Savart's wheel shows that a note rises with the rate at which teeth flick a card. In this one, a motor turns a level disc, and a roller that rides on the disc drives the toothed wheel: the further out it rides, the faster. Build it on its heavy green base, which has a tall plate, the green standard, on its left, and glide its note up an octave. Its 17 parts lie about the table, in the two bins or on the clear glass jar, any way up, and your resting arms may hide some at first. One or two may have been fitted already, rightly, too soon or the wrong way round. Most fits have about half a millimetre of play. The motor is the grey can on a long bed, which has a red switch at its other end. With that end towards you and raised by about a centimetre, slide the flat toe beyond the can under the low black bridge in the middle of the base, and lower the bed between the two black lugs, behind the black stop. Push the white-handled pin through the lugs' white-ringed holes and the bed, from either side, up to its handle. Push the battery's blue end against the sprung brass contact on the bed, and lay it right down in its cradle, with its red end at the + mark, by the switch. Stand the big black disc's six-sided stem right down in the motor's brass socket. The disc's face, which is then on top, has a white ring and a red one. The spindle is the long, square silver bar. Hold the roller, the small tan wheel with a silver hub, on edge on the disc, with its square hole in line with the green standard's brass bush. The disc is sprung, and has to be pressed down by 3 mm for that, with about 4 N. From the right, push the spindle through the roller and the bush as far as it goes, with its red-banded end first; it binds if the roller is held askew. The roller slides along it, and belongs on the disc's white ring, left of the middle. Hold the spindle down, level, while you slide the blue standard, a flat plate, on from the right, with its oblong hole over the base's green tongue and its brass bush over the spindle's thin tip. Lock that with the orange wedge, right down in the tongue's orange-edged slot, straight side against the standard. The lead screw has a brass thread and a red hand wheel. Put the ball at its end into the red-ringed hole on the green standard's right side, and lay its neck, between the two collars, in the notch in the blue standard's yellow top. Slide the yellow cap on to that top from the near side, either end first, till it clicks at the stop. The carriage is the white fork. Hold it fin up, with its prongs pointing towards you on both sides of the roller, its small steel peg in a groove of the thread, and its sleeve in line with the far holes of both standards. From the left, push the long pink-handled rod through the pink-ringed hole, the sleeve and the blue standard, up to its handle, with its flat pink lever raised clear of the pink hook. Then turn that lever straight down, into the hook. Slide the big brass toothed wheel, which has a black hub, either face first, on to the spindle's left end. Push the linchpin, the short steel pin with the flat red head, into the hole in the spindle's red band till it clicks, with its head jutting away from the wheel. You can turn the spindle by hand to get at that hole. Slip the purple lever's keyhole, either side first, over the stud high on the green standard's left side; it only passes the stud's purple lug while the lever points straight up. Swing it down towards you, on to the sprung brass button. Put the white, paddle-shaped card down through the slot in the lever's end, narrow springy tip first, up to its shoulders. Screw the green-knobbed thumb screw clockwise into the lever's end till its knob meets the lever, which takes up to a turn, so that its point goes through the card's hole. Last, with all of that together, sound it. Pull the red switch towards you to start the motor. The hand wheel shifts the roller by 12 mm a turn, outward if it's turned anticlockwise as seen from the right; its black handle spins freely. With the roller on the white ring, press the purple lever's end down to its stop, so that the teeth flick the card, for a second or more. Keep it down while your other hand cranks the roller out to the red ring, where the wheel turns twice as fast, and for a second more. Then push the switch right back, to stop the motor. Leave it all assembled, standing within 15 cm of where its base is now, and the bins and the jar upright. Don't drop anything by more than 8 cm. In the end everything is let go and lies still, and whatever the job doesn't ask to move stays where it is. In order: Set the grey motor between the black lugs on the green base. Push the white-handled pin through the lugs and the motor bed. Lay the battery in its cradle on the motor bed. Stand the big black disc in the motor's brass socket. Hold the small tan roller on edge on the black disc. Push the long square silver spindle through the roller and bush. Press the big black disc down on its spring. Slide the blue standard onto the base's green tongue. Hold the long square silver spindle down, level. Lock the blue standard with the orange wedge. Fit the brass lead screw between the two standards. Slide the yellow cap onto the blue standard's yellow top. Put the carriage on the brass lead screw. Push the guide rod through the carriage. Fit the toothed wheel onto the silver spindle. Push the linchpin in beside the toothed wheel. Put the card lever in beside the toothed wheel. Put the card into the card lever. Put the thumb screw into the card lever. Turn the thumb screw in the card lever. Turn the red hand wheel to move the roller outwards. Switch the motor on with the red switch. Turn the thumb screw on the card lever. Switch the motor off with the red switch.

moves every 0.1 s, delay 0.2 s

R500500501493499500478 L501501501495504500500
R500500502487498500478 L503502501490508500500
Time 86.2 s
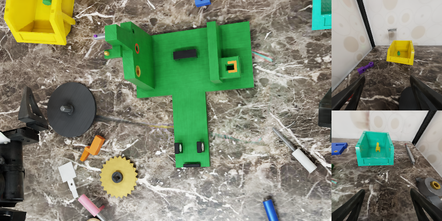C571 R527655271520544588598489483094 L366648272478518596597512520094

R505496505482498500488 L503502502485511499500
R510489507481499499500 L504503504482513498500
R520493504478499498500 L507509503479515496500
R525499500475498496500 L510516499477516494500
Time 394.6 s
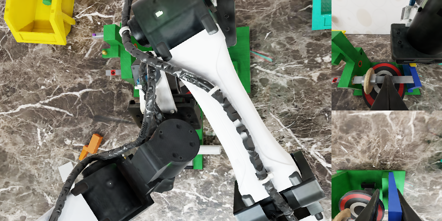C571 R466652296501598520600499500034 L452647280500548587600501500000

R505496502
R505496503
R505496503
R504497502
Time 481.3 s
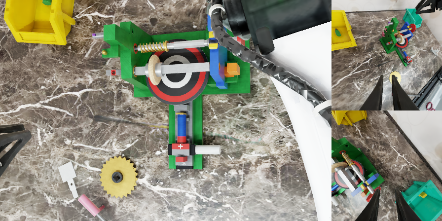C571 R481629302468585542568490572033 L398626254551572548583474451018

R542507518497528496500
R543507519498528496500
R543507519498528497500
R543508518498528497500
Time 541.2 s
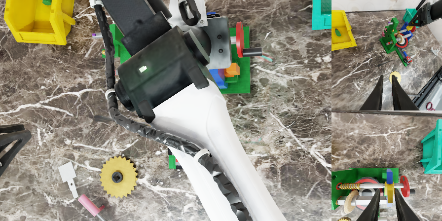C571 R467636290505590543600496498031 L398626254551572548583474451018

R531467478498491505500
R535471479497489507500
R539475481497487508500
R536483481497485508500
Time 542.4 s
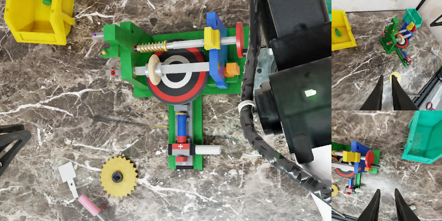C571 R499631274489595529598506518031 L398626254551572548583474451018

R523500468500486508500
R521500469500486508500
R520501467501487508500
R519501466502487508500
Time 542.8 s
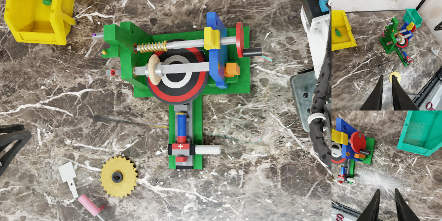C571 R509634267484595525597510524031 L398626254551572548583474451018

R518502465502487508500
R517502465503488509500
R517503464504488509500
R514504464503488509500
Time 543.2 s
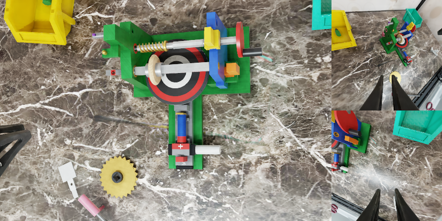C571 R518637258479595523594514530031 L398626254551572548583474451018

R513504463505488509500
R511505462507488509500
R509506461507489509500
R508505462509490509500
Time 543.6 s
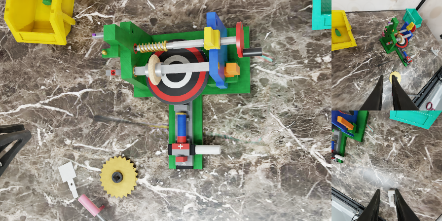C571 R527641248473594523592518534031 L398626254551572548583474451018

R507506464512490509500
R506507464512491508500
R505508464516492507500
R504508466519492506500
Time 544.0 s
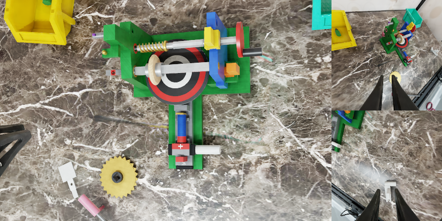C571 R536646235469591528590520538031 L398626254551572548583474451018

R500507471519492505500
R498505477522493504500
R496504483524494502500
R493501488521495503500
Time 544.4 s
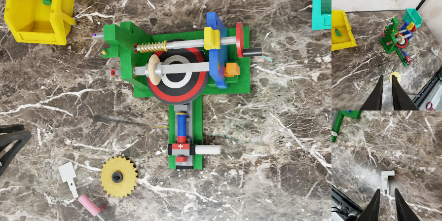C571 R541651224468586539590515541031 L398626254551572548583474451018

R492498494523495501500
R492497499525496501500
R490496501527499503500
R489492505529500503500
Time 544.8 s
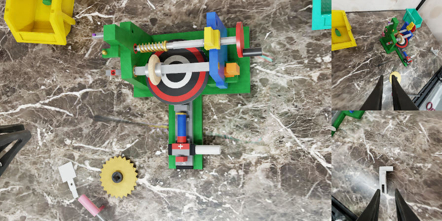C571 R543654219470579553591507542031 L398626254551572548583474451018

R488493506524498503500
R488495504518497503500
R488497502512497503500
R488497501509497504500
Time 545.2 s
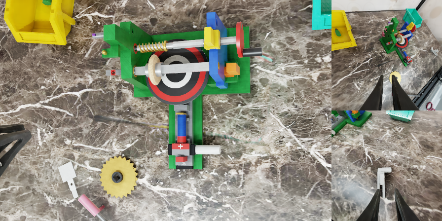C571 R543655219472570566592499540031 L398626254551572548583474451018

R487498499507498505500
R487500498506498505500
R487502497506499505500
R486502497505499506500
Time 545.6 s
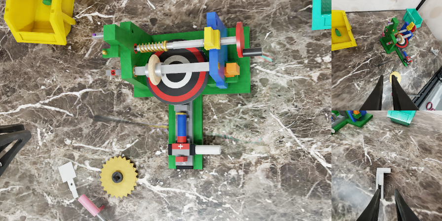C571 R543657218472567569591496541031 L398626254551572548583474451018

R487499499505499506500
R487496500506498505500
R487495501506499505500
R487494501506499506500
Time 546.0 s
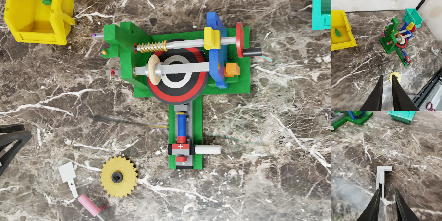C571 R543659217472567568591496542031 L398626254551572548583474451018

R487494501505499506500
R487494501505499506500
R488494500504500506500
R490495500503500505500
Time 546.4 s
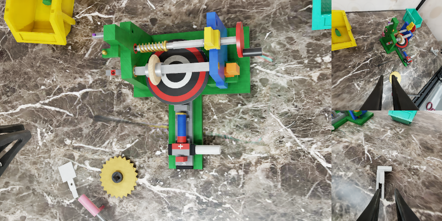C571 R542658217471566570590495542031 L398626254551572548583474451018

R494496500502500503500
R497497500
hold
hold
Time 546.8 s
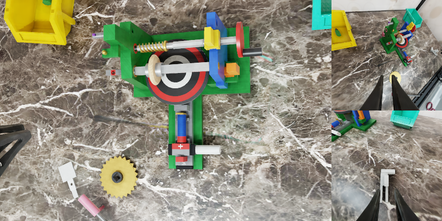C571 R540657217468562571591498542031 L398626254551572548583474451018

hold
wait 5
R498505505499500502500
R496509510498500505500
R495511513498501505500
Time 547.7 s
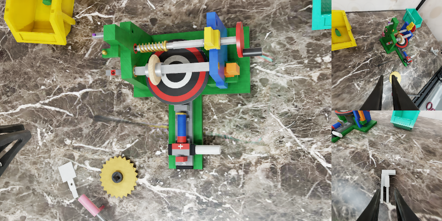C571 R540657217468562572591498542031 L398626254551572548583474451018

R495511514498501504500
R498508513
R501505510
R502504509
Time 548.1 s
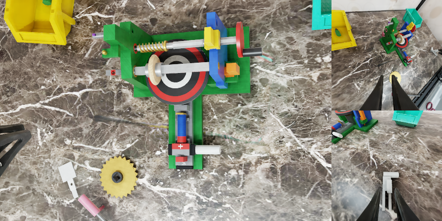C571 R537660220465562570590503543031 L398626254551572548583474451018

R500505509
R498506510
R498506510
R501504510
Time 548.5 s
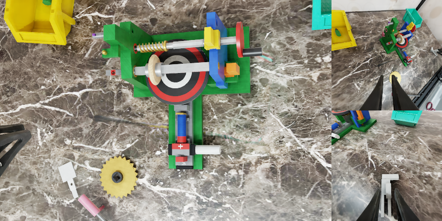C571 R537662222465562570591504542031 L398626254551572548583474451018

R503502508
R503501506
R502502504
R501502503
